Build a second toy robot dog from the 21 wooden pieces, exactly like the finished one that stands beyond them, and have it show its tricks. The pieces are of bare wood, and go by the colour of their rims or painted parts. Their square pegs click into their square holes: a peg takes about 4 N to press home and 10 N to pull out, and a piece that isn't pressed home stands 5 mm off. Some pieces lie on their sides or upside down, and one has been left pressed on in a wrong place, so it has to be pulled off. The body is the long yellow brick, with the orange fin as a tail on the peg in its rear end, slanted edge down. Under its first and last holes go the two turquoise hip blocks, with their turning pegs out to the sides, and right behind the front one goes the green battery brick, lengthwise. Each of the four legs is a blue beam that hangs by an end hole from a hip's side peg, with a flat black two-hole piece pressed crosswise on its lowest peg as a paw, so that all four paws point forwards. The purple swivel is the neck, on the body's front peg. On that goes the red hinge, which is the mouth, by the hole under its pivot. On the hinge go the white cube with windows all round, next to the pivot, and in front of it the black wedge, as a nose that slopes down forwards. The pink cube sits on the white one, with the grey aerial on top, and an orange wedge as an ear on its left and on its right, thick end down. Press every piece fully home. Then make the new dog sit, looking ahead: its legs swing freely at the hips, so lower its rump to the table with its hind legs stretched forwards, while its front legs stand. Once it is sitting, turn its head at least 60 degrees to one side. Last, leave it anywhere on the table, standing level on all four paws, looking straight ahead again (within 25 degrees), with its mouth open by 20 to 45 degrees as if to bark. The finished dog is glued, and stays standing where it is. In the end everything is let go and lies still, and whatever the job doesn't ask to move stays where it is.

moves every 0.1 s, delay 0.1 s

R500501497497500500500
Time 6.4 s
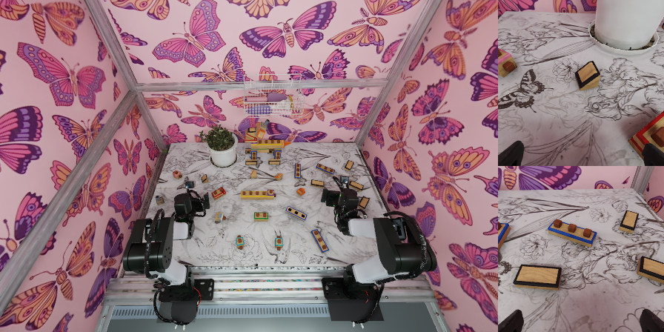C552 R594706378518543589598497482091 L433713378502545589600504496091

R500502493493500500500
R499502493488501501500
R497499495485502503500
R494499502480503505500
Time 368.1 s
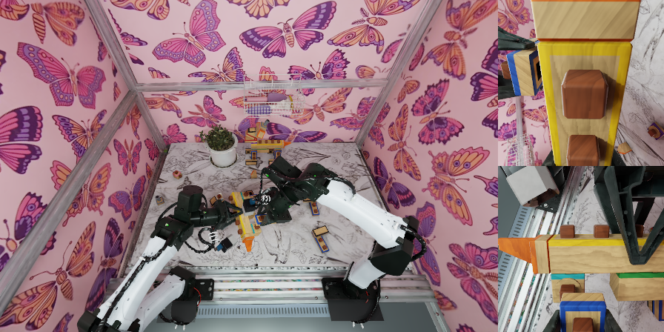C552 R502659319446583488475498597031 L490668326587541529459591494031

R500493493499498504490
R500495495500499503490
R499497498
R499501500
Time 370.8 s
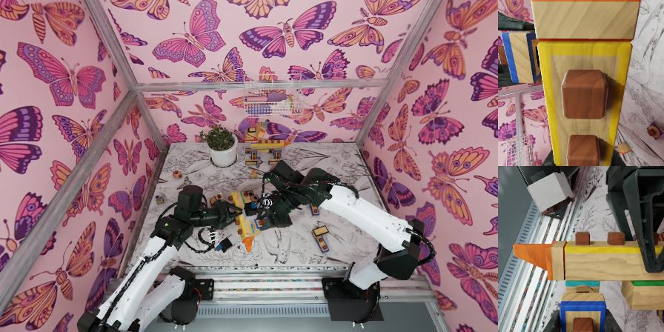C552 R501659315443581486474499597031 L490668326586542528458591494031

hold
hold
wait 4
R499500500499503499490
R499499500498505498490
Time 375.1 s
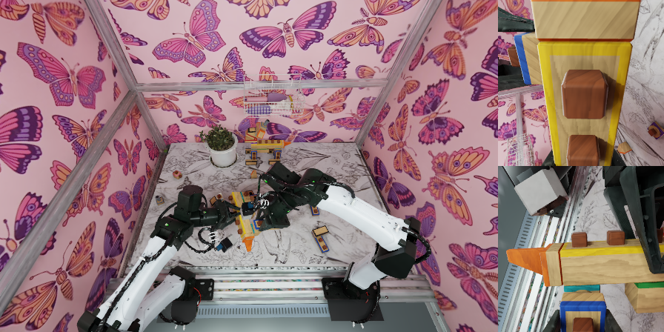C552 R500661315446583486479502598031 L490668326586541529459591494031

R499501499
R499501499
hold
R499501499
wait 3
R500508498497499498490 L503489501503501497490
R501516497496499495490 L505480501507503493490
R502523496495499492490 L507469501509504491490
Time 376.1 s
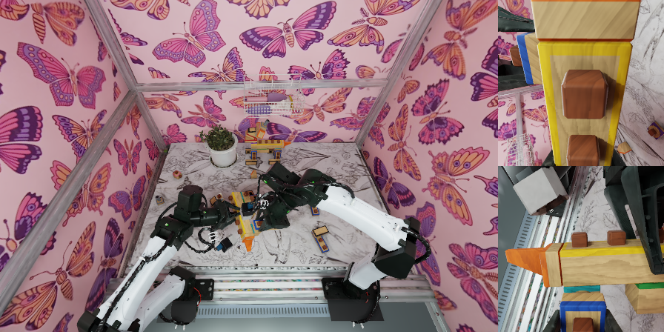C552 R500661315446583486478502598031 L490668326586541529459591494031

R504529495494498489490 L509459500512505488490
R506526495494499490490 L509460500512505488490
R506525495494499490490 L509459500512505488490
R506525495494499490490 L509459500512505488490
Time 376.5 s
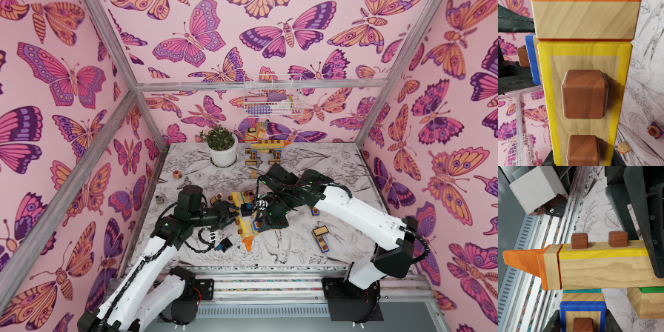C552 R500662315446583485478503598031 L490668326586541529459591494031

R506525495495499490490 L509459500512505488490
R506525495495499490490 L509459500512505488490
R506525495495499490490 L509459500512505488490
R505508498497499496490 L505481501506503494490
R503492501500500501490 L501502501501501500490
R503493501 L501502501
R503494501 L501502501
R503496501 L501503501
R503496501 L500504501
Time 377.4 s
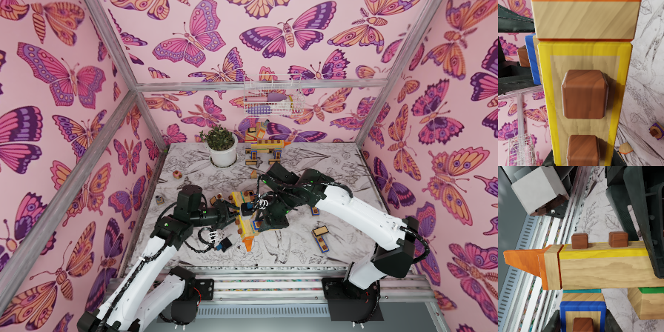C552 R500661315446583485478504597031 L491667326587541528459591494031

R503496501 L500504501
R503497501 L500504501
R502498501 L500505501
R502498501 L500506501
R502499500 L500506500
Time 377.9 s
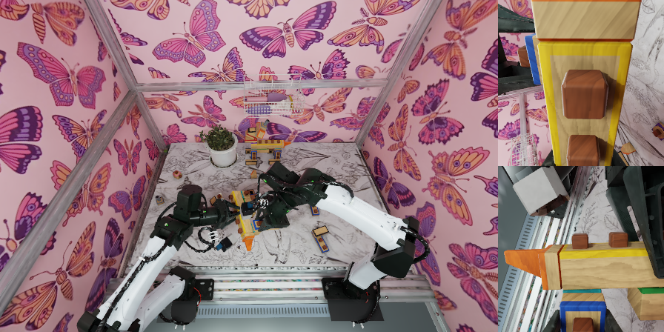C552 R500661315445582485478503597031 L491667326587539529460592495031

L499507500
L499508500
L499508500
L499508500
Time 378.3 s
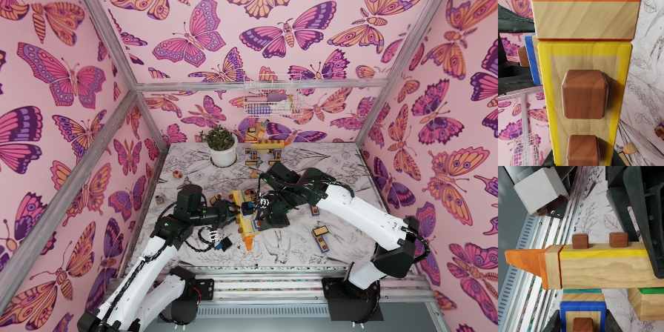C552 R500660315445582485478503597031 L491666326588539528461592496031

L499508500
L498508500
L498507500
R501500500500500500519 L498507499
R501500500500500500519 L498507499
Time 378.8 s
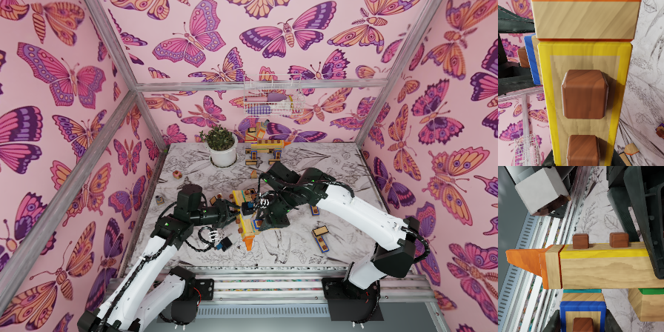C552 R500660315445582485478503597031 L491666326588539528461592497031

R501500500500500500517 L498507499
L498506500497498501490
L499504500497498501490
L499503500498498501490
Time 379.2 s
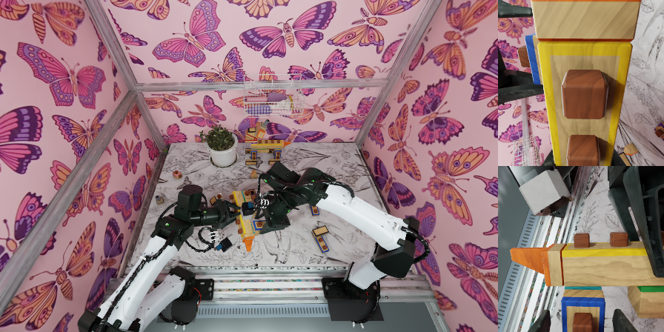C552 R501660315446583485478504597048 L491667326588539528460592498031

R507494500499500499500 L499502500
R515489498498499498500
R522476509500505499505
R526466520503511502505
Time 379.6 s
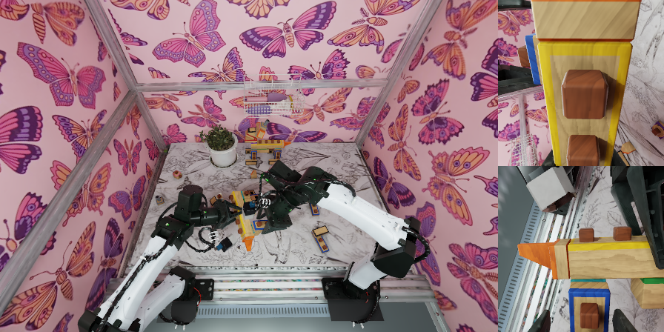C552 R503659315447583484478505597049 L491668326587540529459591496031

R531470538506526505500
R537478549509538506500
R542492554508546505500
R542502557506549504500
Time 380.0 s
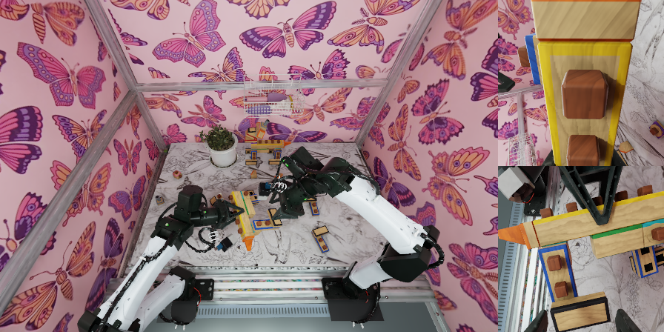C552 R513652326442581501502500600052 L490668326587541529459591495031

R542516560503550503500
R542525561502551502500
R545533558501550502500
R547535555501550502500
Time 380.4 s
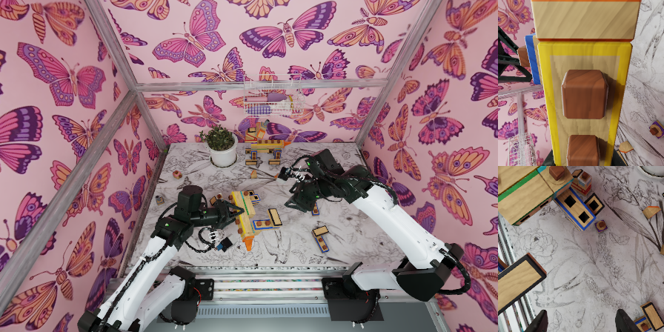C552 R529660341449582527548501588052 L490668326587541529459591495031

R549539550501548501500
R549542545501546500500
R550546537500544499500
R551548532500542499500
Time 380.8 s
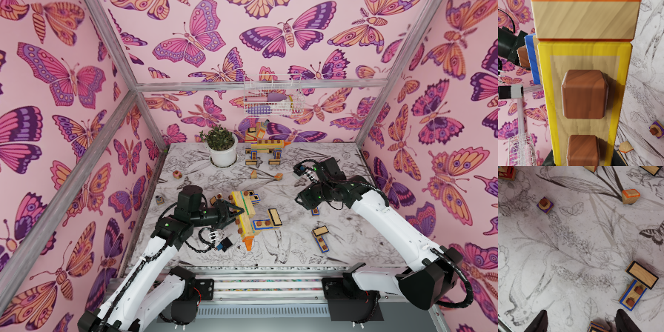C552 R545677353468586539582504558052 L490668326587541529459591495031

R551549524499540497500
R550551518499538496500
R544547512499533495500
R540545509498528495500
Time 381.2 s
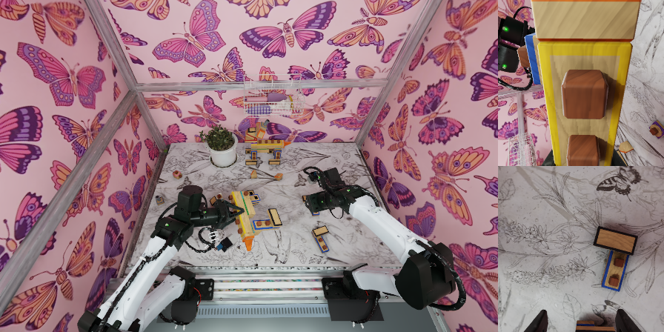C552 R561696356486591540597504524052 L490668326587541529459591495031

R529536509499521496500
R521529509501514496500
R512520508502509496500
R509515506502506496500
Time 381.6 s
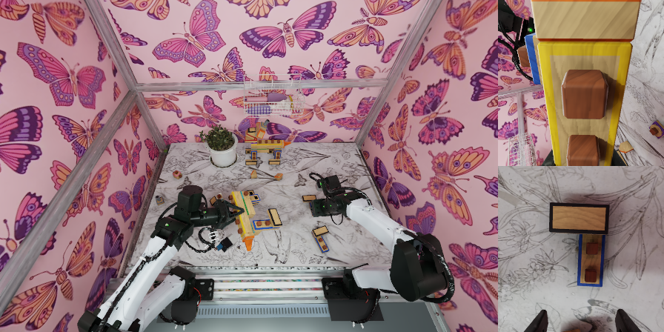C552 R570709355495593535600503506052 L490668326587541529459591495031

R507508506503505497500
R507504506503504497500
R507502506503504497500
R506501506503503497500
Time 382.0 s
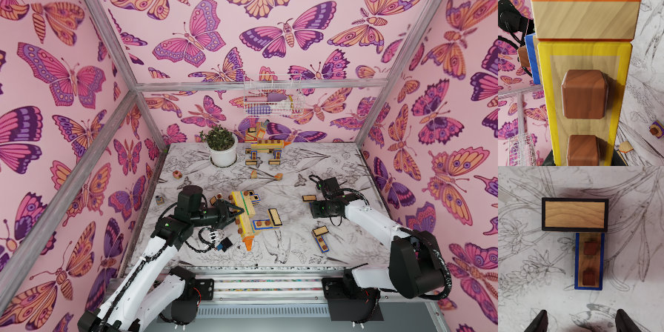C552 R570712355496594535600502505052 L490668326587541529459591495031

R506501505503503497500
R506501505502503496500
R506501504502503497500
R505501503501503498500
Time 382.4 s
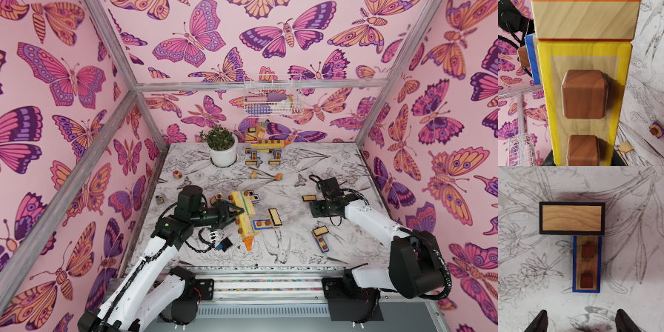C552 R571712356497593536600501504052 L490668326587541529459591495031

R503501502
hold
hold
hold
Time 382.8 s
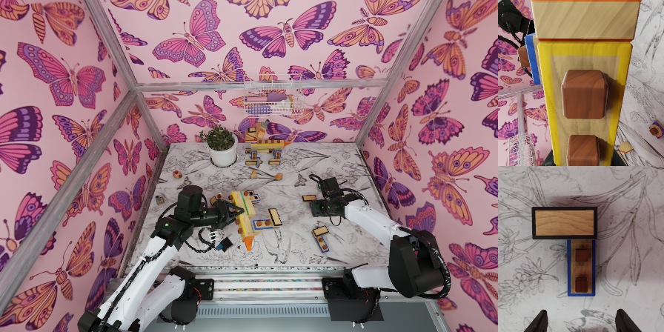C552 R571712357500593538600500502052 L490668326587541529459591495031

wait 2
R498506506502499500500
R496511512504500501500
R496520514504500501500
R497524514503500501500
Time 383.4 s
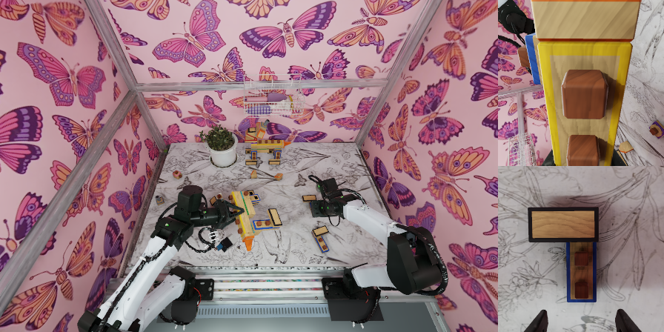C552 R571715358500593538600500502052 L490668326587541529459591495031

R498522511
R498519509502499500500
R499511507502499500500
R500507505501500500500
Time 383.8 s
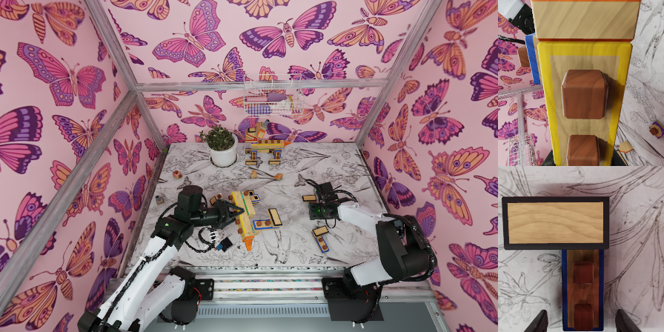C552 R571724359500593537600499502053 L490668326587541529459591495031

R500502503
R500501502
hold
hold
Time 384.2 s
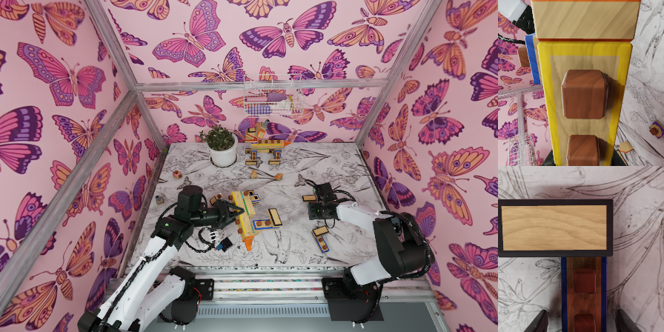C552 R571725360500593537600499502053 L490668326587541529459591495031

hold
hold
R500500501500499500460
R500500500500499500460
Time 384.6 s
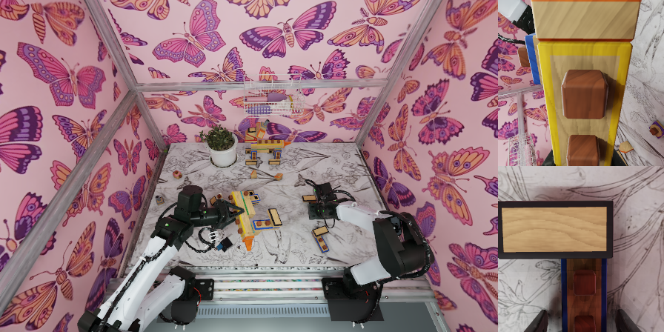C552 R571725360500593538600499502044 L490668326587541529459591495031

R500500500500499500466
R500500500500500500470
R500500500500500500470
R500500500500500500470
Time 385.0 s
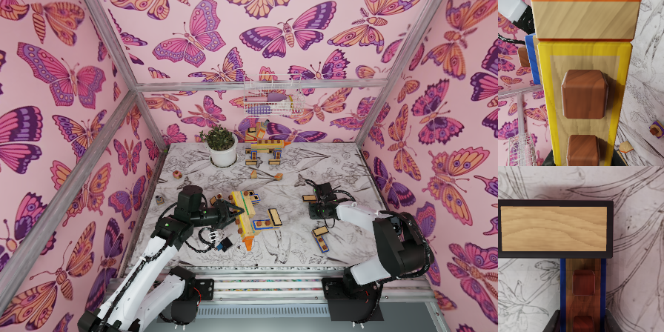C552 R571725360500593538600499501031 L490668326587541529459591495031

R500493494497500501490 L501506503498498505490
R500486488494501502490 L502511505496495510490
R490470488492506510490 L508516506493494517490
R480455490491511519490 L510517507492492522490
R465441496491519530490 L516515507492492526490
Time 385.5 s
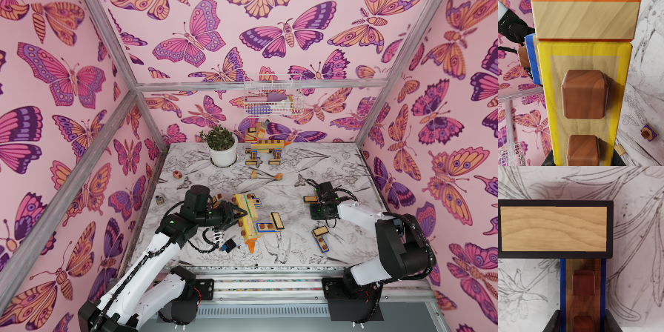C552 R571722358499595533600502499031 L494672325583550526450586492031

R456435497488524538490 L517516507491492528490
R454439491482526539490 L518517507490492530490
R455444484476526539490 L517518506490492530490
R458450479471525536490 L515517504491492529490
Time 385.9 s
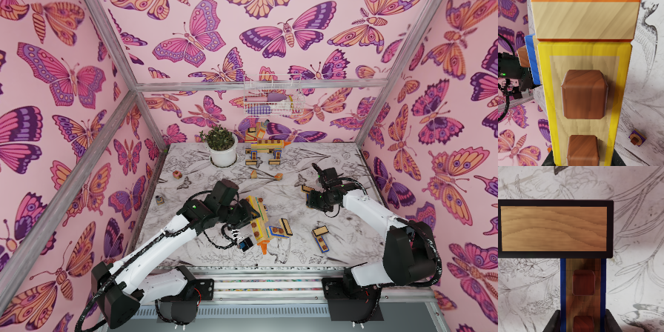C552 R561705360475593528592531477031 L504676325568571520430570488031

R461455476467524534490 L512516502491493528490
R464462476463523531490 L509515502491493527490
R466467476460523528490 L509514502492493527490
R469470477457522525490 L507513501493494526490
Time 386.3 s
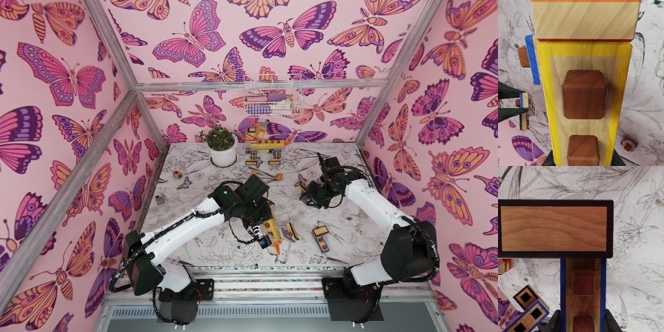C552 R553695357455588515573546450031 L513680326551585514417553483031

R470471479456521524490 L506513499493495526490
R473473481455521521490 L503512499494495523490
R474475482455520519490 L501511500494496521490
R476478485454519517490 L496509499496496518490
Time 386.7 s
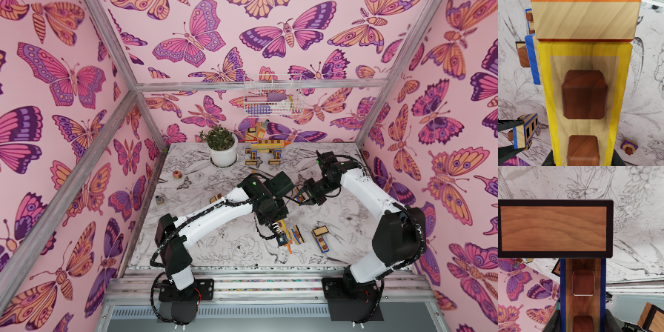C552 R545692353437577492548531418031 L523683326533594509408534481031

R477480488454518515490 L494507500497496515490
R480484493459516513490 L491506499498496512490
R482486496464515511490 L491505500498497510490
R480487495474511508490 L489504500499497509490
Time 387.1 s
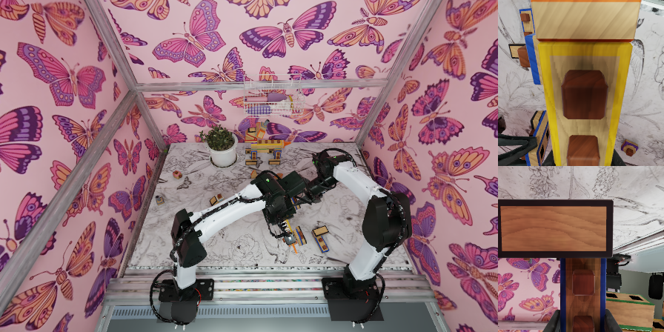C552 R540692351427564476531501405031 L527684327527596507406528480031

R477488494483507506490 L488504500499497509490
R479487492489504505490 L486504500499497509490
R481489490493501505490 L486504500499497508490
R488489491494500505490 L487505500499497508490
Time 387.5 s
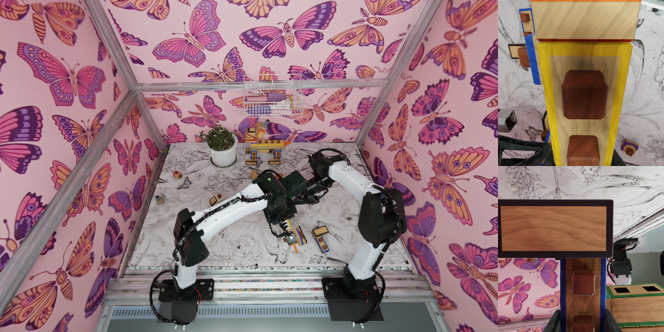C552 R536693351424559473525488404031 L527684327526596507406527480031

R492490492495500504490 L487505500499497508490
R494490492495500504490 L488504500499497507490
R494490492495500504490 L490503499499498505490
R494490492495500504490 L493502499499499504490
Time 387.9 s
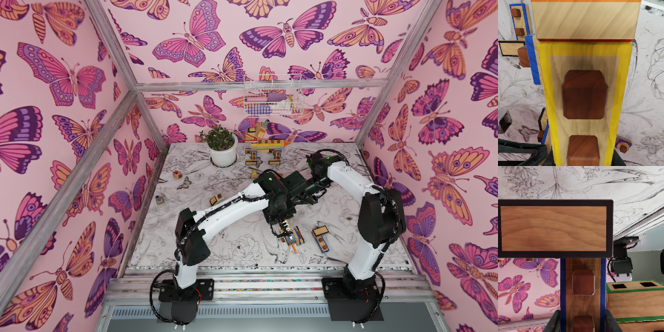C552 R535692351423558473525488404031 L525684327521597507405522478031

R494490492495500504490 L496501499
R495491492496500503490
R497493493496500502490
R499495495
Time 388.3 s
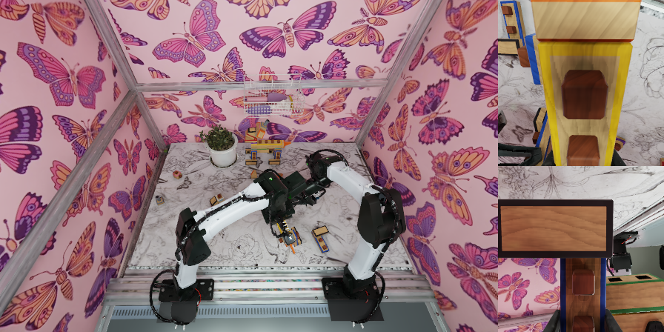C552 R533691349422555471525486404031 L524685327519598506405520477031

R500496497
R500497499
R500498500
hold
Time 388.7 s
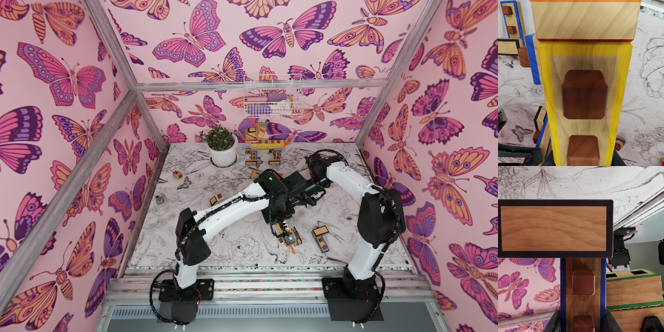C552 R533691348421554470525483405031 L524685327519598506405520477031

R500498501
hold
hold
hold
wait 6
